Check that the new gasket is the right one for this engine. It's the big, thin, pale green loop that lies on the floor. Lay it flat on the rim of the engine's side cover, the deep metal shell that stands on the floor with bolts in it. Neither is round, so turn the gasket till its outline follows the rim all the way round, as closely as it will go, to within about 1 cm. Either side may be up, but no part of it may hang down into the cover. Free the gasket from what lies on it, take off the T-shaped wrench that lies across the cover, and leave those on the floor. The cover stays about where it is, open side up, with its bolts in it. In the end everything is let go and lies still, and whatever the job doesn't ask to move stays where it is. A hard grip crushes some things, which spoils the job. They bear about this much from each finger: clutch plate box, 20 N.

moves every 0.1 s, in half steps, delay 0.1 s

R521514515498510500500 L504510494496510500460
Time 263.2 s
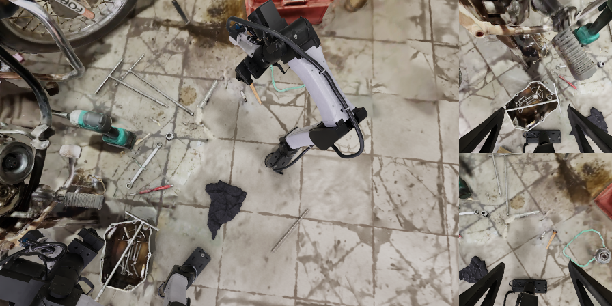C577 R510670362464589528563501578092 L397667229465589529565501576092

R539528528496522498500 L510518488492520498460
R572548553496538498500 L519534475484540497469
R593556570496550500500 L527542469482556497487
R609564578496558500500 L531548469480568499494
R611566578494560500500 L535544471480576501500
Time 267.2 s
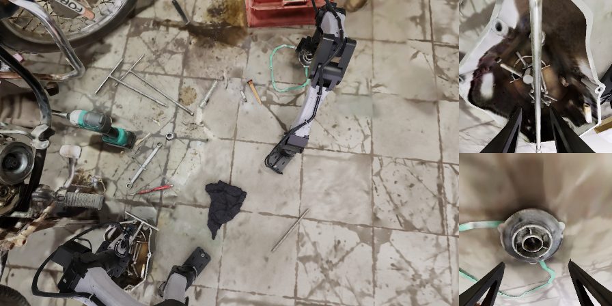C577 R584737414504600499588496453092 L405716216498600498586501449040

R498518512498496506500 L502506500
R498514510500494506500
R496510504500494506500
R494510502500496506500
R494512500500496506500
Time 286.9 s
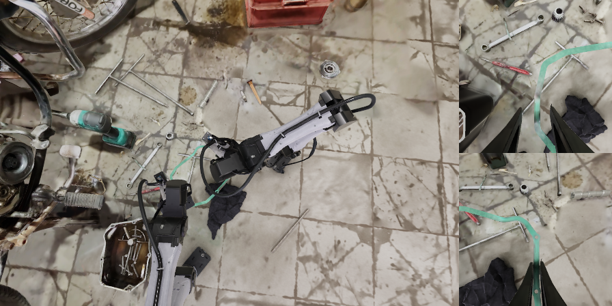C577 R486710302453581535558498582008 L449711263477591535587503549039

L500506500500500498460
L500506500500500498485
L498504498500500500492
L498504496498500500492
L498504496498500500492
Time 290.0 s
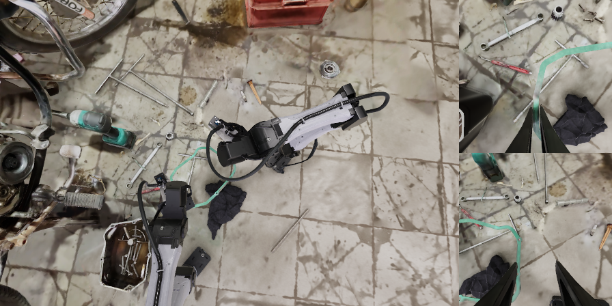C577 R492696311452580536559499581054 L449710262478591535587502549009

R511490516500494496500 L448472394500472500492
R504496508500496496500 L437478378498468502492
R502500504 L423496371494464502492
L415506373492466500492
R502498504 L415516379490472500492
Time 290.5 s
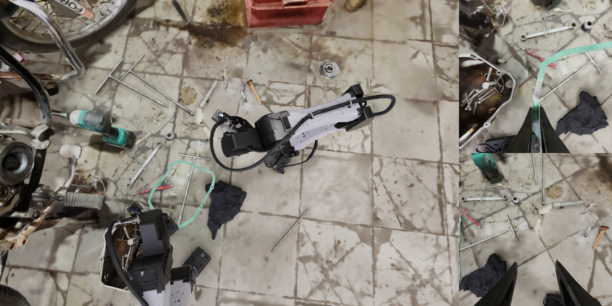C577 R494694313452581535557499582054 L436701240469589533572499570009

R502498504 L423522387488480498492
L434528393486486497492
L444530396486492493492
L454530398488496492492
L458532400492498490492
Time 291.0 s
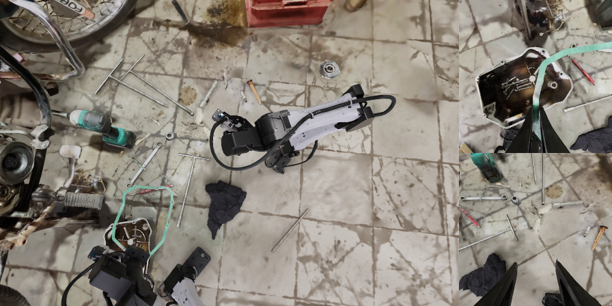C577 R494694314452581535557499582054 L417699215457588520545501589009

L462532395494496490492
L462532391496494490492
L462528399500496492492
L462522409502498494492
L469514439502504498492
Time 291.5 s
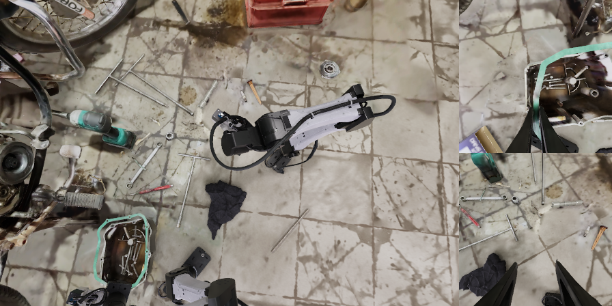C577 R495694314453581535557499582054 L408703189458591508524503597009

L476504463502508502492
L488502488502510502492
L492498498502510502492
L496500504502510500492
L498502504502508500492
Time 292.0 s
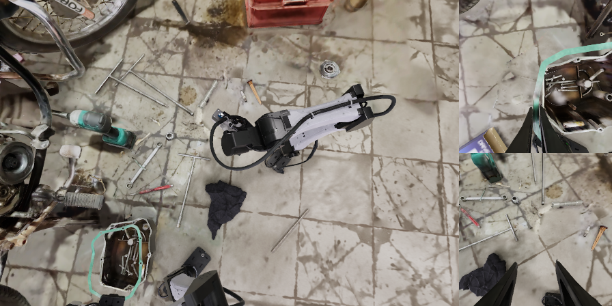C577 R495694314453581535557499582054 L404704181459591507523503597009

L498504504502506500492
L498504504502506498492
L500504504
hold
hold
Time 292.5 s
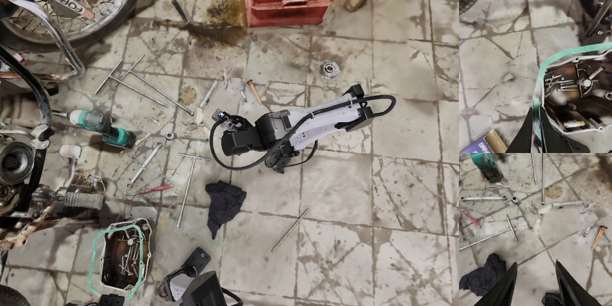C577 R495694314453581535557499582054 L404704182460591509526502596009

hold
hold
hold
L504512506498498504492
L507524514496496508492
L513536517494494508492
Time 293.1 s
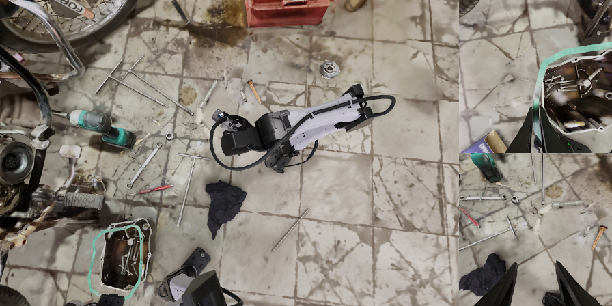C577 R495694314453581535557498582054 L403704182458590509527503596009

L521548521496492504492
L518548511496492500492
L516546503496492496492
L512540500498492494492
L510538500498494494492
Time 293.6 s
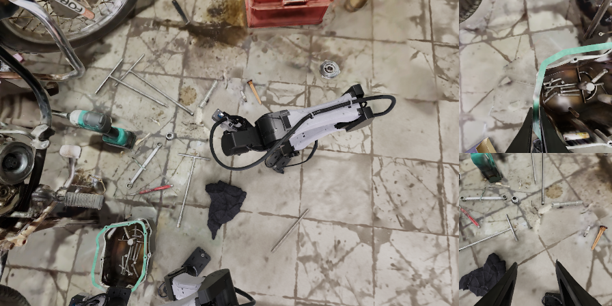C577 R495694314453581535557498582054 L404709185452588507526507596009

L510534500498494496492
L512534500498496496492
L512530500498496496492
L510530500498496494492
L510526500498496496492
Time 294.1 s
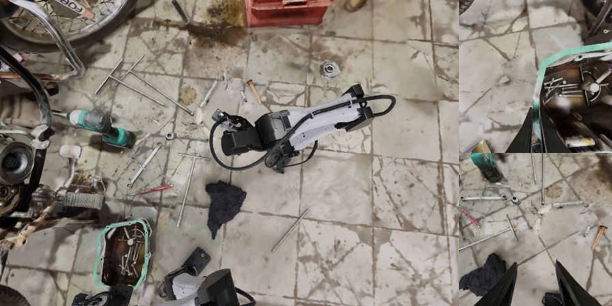C577 R495694314453581535557498582054 L405712185452588506525507597009

L510524500498496496492
L510522500498496494492
L510520500
L510520500
L508516500
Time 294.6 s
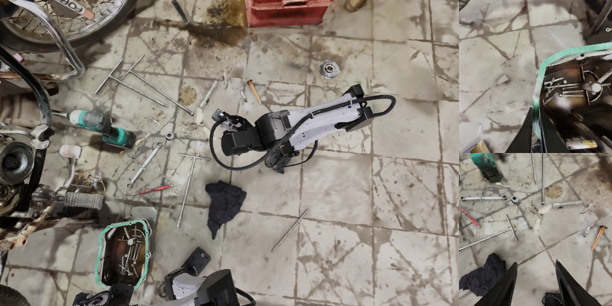C577 R495694314453581535557498582054 L405713185453588506524507597009

L504508498
hold
hold
hold
L500502502500504500492
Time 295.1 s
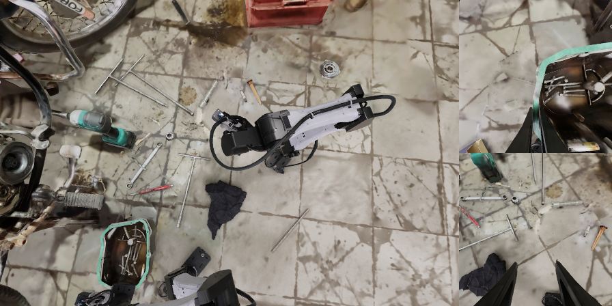C577 R495694314453581535557498582054 L406715185454589505523507597009

L498504504
L498504504500506500492
L498504504500506500492
L498504504
L500504504
L500504504
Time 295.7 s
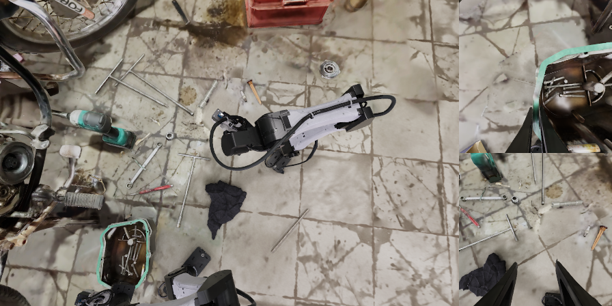C577 R495694314453581535557498582054 L405715185453588505523507597009

L500504502
L500504502
L500504502
L500504502
hold
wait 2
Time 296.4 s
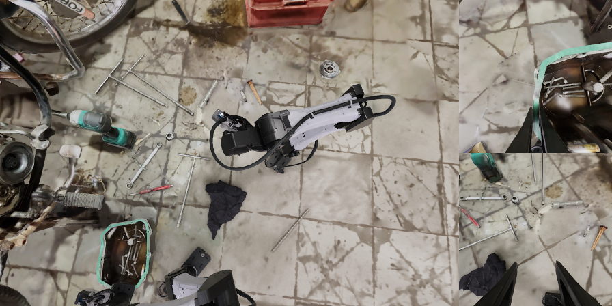C577 R495694314453581535557498582054 L405715185453588506525507597009

hold
hold
L502500500498500500540
L502500500498500500540
L500500498500498500527
hold
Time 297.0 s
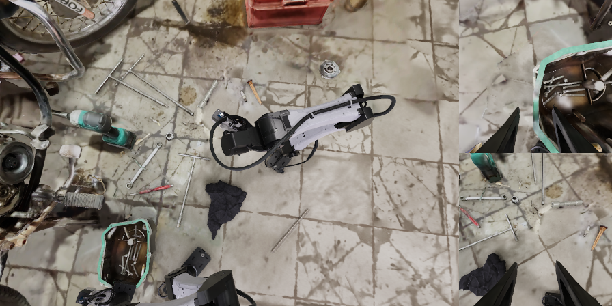C577 R495694314453581535557498582054 L405716185454588506527508596047

hold
L498496500
L498496500
hold
L498492500
L498490500
L498480500
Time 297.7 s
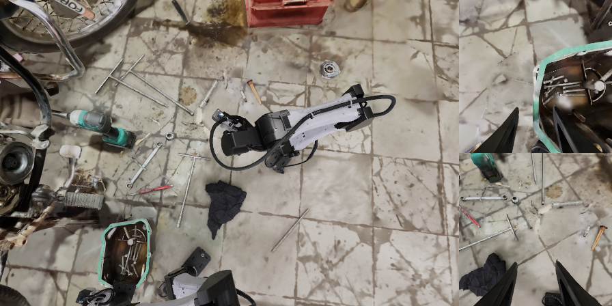C577 R495694314453581535557498582054 L405716185454588506526508596049

L498470500
L496442500
L492420500
L509412530500500504500
L527416561502502502500
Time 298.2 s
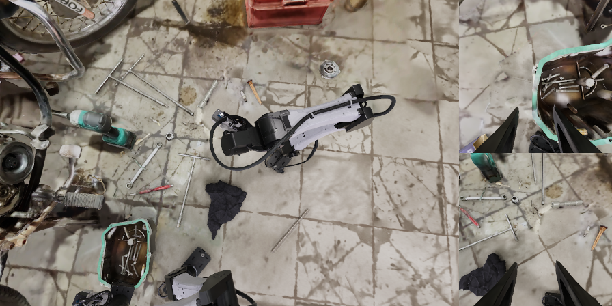C577 R495694314453581535557498582054 L407709186456590507527506596049

L541426578504498500500
L545428580504490502500
L541438566504484502500
L532448551504478502500
L517458527504476504500
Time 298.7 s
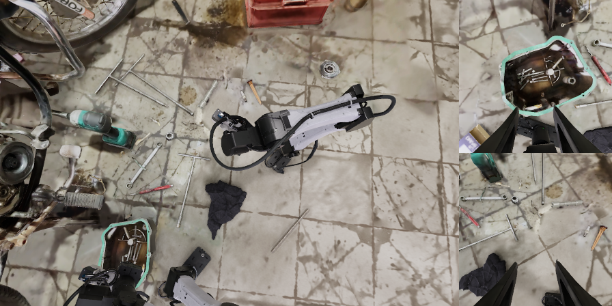C577 R495694314453581535557498582054 L417698205462592513538503593049

L509466514504476506500
L500476500502480506500
L496482496502486504500
L494484494500490504500
L496484496500494504500
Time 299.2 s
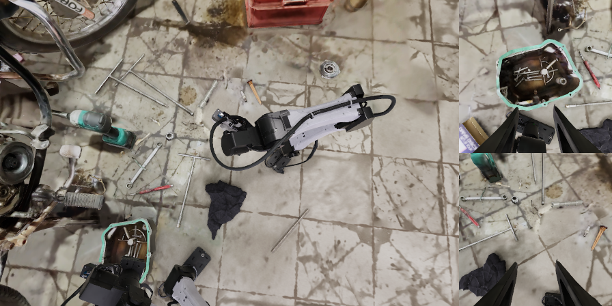C577 R495694314453581535557498582054 L420695208460591511530501595049

L496484496500496504500
L496484498
L498488498
L498494498
hold
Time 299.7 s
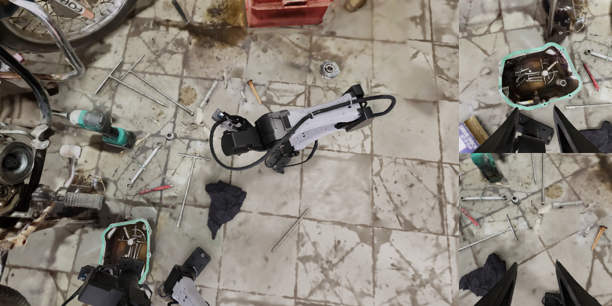C577 R495694314453581535557498582054 L419693208459590511528501596049

hold
hold
hold
hold
hold
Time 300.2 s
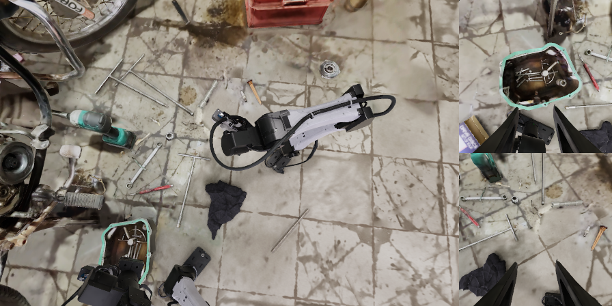C577 R495694314453581535557498582054 L419693208458590510528502596049

hold
hold
hold
hold
hold
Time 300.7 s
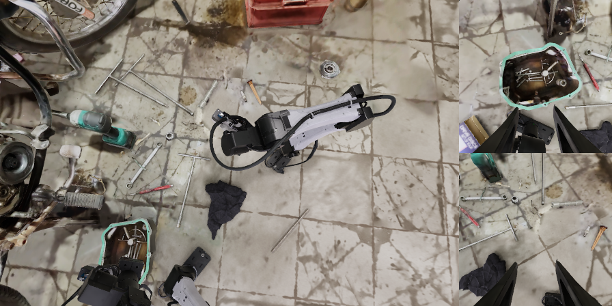C577 R495694314453581535557498582054 L419693208459590510528502596049

hold
hold
hold
hold
hold
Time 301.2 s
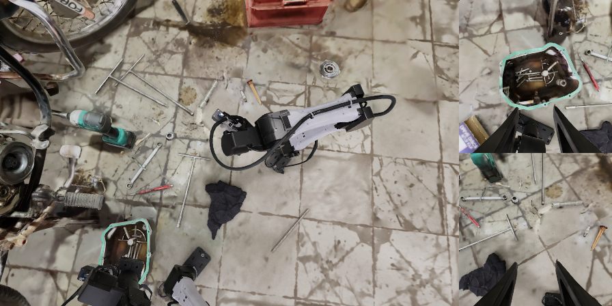C577 R495694314453581535557498582054 L419693208459590510528502596049

done
